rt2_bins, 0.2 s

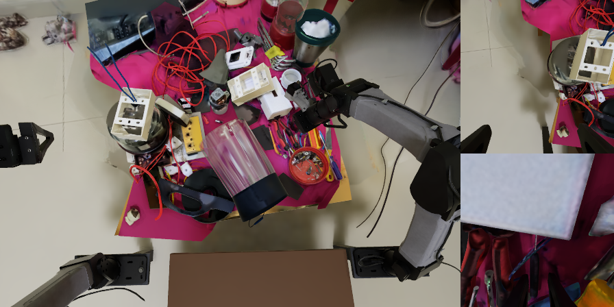R 418 -167 18, 10 28 -95, 52 -83 -19, 22. L 276 443 314, 50 3 -87, 2 -100 -2, 92. Camera 113 63 730, 29 -2 -96, -3 -100 1

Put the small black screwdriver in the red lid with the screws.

0 128 128 128 128 129 128 244 128 128 128 128 128 128 0
